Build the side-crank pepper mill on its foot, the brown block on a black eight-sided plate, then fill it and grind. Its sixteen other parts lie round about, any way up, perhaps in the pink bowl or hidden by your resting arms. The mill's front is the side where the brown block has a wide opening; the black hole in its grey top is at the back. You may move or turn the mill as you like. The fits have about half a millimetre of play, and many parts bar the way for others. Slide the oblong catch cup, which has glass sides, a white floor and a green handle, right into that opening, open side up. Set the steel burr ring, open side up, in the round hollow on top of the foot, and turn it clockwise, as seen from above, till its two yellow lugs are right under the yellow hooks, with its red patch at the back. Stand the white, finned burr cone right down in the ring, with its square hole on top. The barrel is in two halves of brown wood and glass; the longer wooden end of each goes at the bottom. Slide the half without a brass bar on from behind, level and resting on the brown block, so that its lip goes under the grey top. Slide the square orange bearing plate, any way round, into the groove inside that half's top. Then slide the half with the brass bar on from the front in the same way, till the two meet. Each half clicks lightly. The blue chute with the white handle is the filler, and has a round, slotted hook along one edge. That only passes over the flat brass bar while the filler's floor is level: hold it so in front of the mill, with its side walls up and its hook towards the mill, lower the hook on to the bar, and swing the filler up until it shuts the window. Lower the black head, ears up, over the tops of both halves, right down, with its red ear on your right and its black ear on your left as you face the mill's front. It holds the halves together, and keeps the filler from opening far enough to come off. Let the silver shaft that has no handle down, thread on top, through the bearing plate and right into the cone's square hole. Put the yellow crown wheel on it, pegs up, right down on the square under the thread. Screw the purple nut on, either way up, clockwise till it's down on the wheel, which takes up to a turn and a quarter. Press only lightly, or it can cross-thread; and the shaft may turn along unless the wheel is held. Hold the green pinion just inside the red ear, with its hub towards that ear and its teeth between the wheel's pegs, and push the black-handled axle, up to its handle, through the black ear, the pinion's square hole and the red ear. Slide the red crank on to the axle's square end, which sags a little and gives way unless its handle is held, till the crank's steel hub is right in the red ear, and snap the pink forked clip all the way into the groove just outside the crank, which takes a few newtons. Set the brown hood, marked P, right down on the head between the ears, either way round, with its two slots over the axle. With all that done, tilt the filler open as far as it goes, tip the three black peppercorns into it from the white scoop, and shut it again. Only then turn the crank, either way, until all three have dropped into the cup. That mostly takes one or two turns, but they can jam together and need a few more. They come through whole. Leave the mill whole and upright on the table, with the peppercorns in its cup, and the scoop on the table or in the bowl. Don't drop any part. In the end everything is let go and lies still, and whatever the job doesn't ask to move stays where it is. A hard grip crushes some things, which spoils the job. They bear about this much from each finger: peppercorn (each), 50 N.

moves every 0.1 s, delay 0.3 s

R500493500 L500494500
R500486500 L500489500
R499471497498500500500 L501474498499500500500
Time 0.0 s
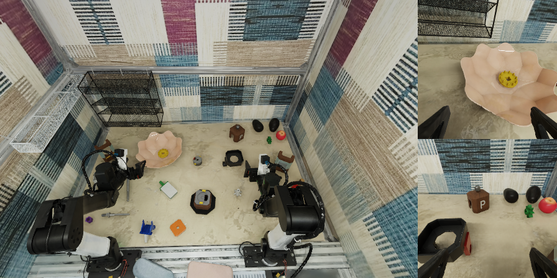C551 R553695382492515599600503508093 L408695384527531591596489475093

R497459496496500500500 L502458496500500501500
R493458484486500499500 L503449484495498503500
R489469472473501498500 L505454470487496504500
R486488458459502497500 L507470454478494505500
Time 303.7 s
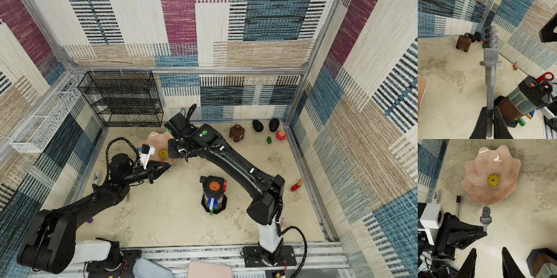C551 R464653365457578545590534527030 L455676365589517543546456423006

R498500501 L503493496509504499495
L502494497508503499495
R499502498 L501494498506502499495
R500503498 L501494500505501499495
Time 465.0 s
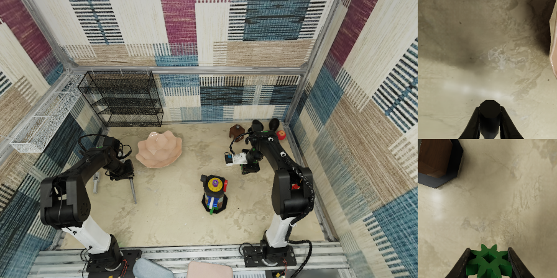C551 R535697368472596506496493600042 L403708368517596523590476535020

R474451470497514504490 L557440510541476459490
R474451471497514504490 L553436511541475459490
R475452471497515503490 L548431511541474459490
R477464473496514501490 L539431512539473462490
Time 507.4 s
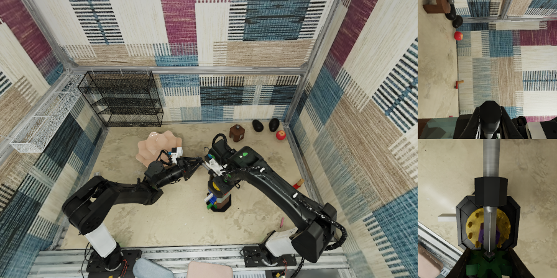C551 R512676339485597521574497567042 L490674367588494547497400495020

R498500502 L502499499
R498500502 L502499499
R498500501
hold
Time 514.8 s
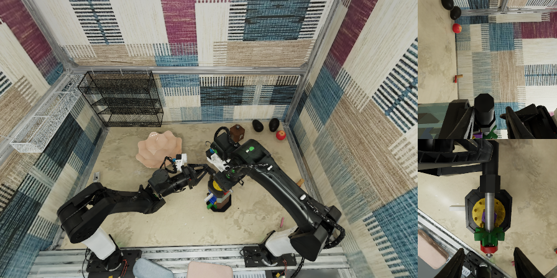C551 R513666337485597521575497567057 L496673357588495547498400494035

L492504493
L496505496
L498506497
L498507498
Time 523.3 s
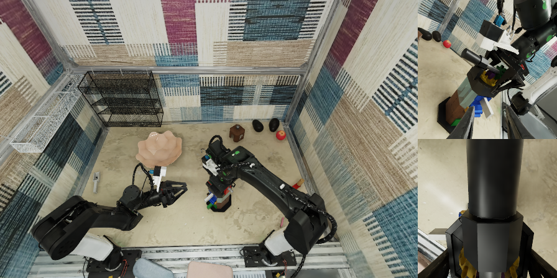C551 R509684342484598515572500570084 L475676340595489529517440422035

R500501499500477499500
R500501499500477499500
R500501499499477499500
R500501499499478499500
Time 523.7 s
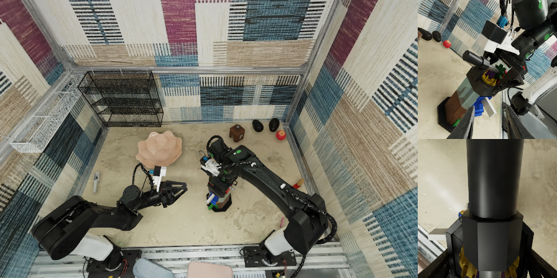C551 R509684343482597514561500579084 L475676340595489529517440422035

R500501499499478499500
R500501498499477498500
R500501498499477498500
R500501498499479498500
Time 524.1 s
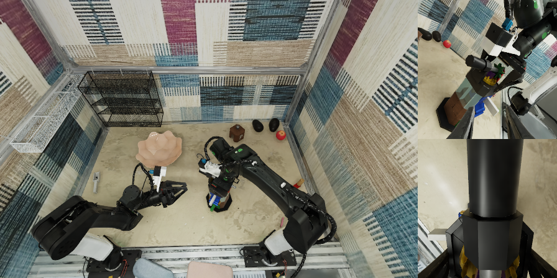C551 R509684343480597511547500588084 L475676340595489529517440422035

R500501499499482498500
R501501498499487498500
R501501498498491498500
R501501498498493498500
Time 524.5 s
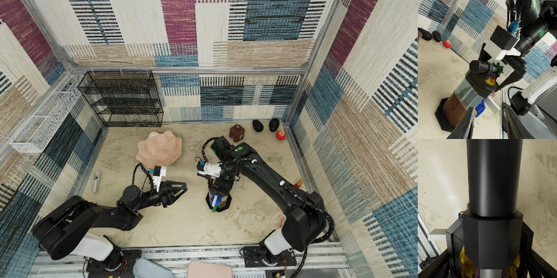C551 R509684343478597508532499595084 L475676340595489529517440422035

R502501498498495498500
R502501498498495499500
R502501498498496499500
R502501497498498499500
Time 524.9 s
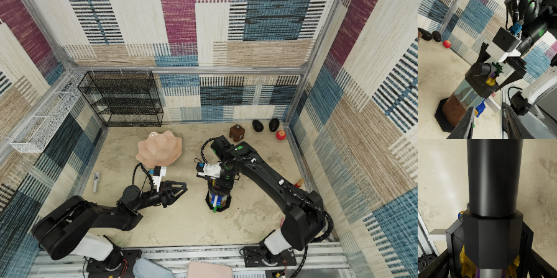C551 R509684343478597507525499597084 L475676340595489529517440422035

R502501497
R502501497
R502501497
R502501497
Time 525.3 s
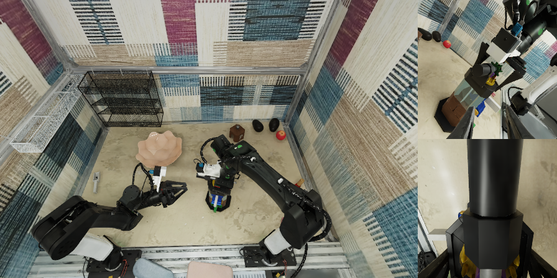C551 R509684344477597506522499598084 L475676340595489529517440422035

R502501497
R502501497
R502501497499500499514
R502501497499500499509
R502497498499501499507
R500493501
R501485501
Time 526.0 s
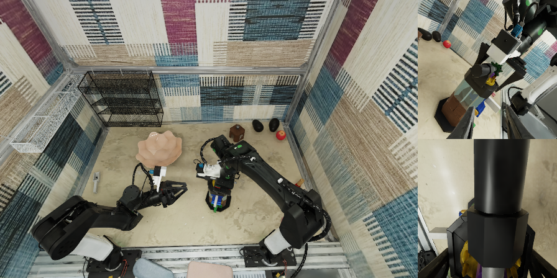C551 R509684343478598505521500598089 L475676340595489529517440422035

R502478501501502501500
R504468501502502502500
R505462501502502503500
R504466501502502503500
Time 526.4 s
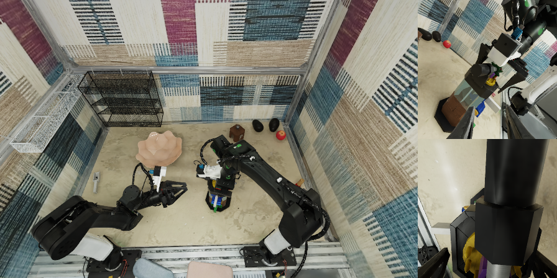C551 R510684342480598503520501598092 L475676340595489529517440422035

R502472501502502503500
R500484501501502502500
R498491502501502502500
R496494505502502503500
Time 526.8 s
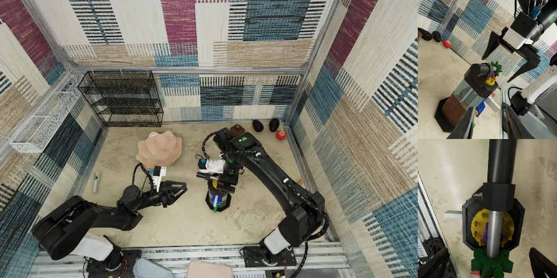C551 R512674342480598503520501598092 L475676340595489529517440422035

R495494507504502504500
R494493508504502504500
R494493508504502504500
R494493508504502504500
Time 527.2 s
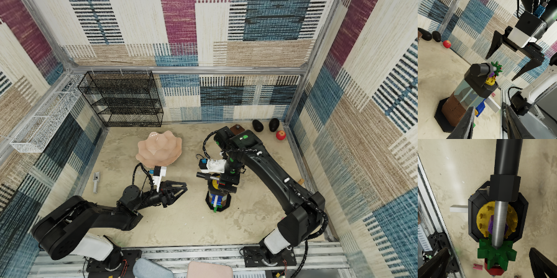C551 R513673340482598501520503598092 L475676340595489529517440422035

R495494507504502504500
R496496505503502503500
R497497503502502502500
R498498501
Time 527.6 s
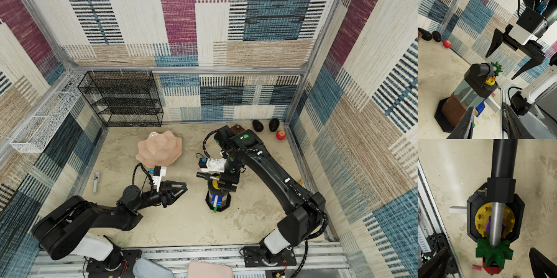C551 R513672341481598502520501598092 L475676340595489529517440422035

R499498499
R500498499
R501499498
R501498498
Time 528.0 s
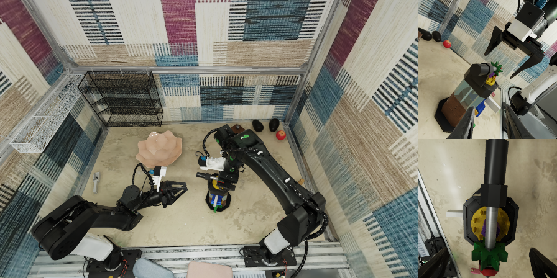C551 R512671343479598504522500598092 L475676340595489529517440422035

R501499498
hold
hold
hold
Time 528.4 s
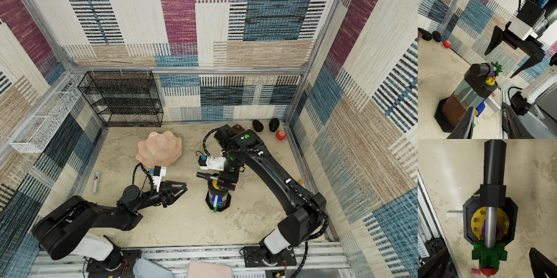C551 R512671342479598505522500597092 L475676340595489529517440422035

hold
R500500501500500500490
R499498502500500500490
R496494505501500501462
R493490507502501502467
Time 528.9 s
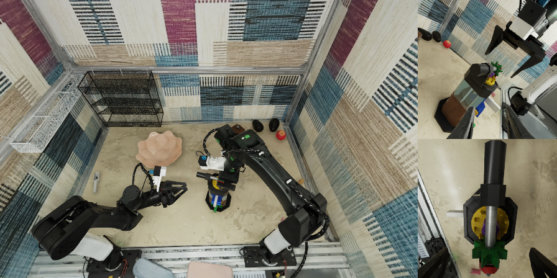C551 R512671342478597506522499597090 L475676340595489529517440422035

R492488510503502502473
R492489511502502502489
R490486515502503502494
R488483518503504503500
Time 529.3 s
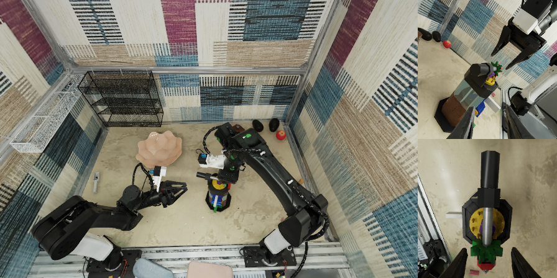C551 R511668344476597509523497597048 L475676340595489529517440422035

R484472524506506505500
R482464528508508507500
R481458532509511509500
R481457534510514510500
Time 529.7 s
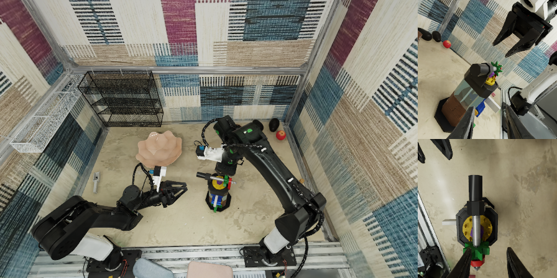C551 R507660350471594516527491596040 L475676340595489529517440422035

R492482530503523505500
R503506526496531500500
R515533522489541495500
R522544523487547492500
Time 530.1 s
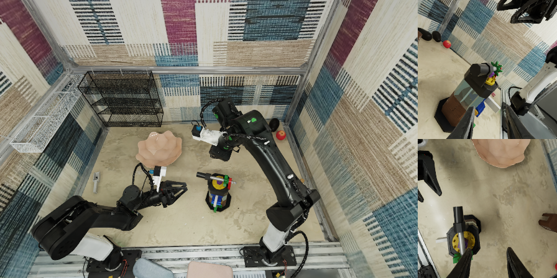C551 R502645359463588531538484591040 L475676340595489529517440422035

R528550521488551490500
R530549521491553490500
R533547519495555489500
R535544518499555489500
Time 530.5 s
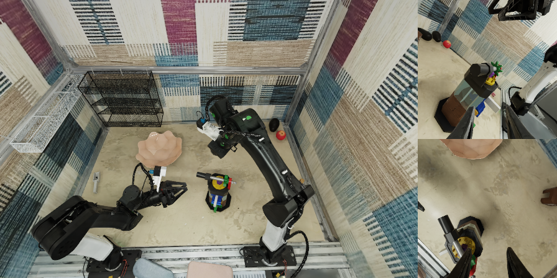C551 R505651363477591533568491573040 L475676340595489529517440422035

R537541517504556488500
R539540516507555487500
R540537514512555485500
R541535513515554484500
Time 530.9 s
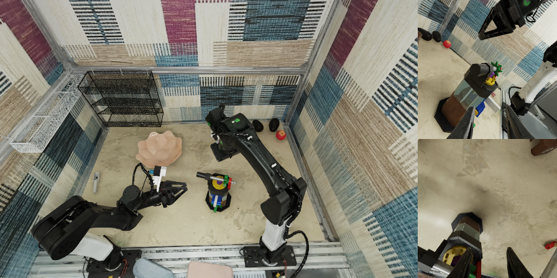C551 R514665365502596529594488533040 L475676340595489529517440422035

R543532511519552483500
R544529509522551482500
R544524507525546482500
R544521507527543482500
